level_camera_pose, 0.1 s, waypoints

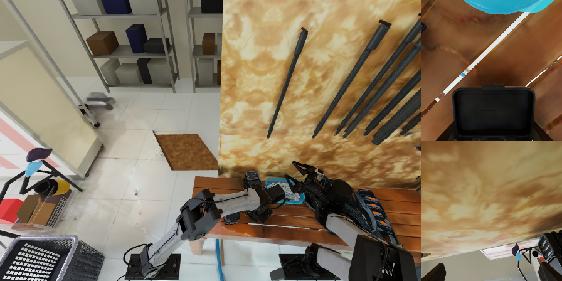R 347 649 404, -55 6 83, -12 98 -15, 87. L 210 826 290, 16 97 16, 67 1 -74, 61. Camera 854, -1 74 67, 100 2 0
R587662351445506583488598485087 L553706323516597516567501426061

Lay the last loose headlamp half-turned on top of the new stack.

R587662351444506583488598485087 L552694323516597518574500432051
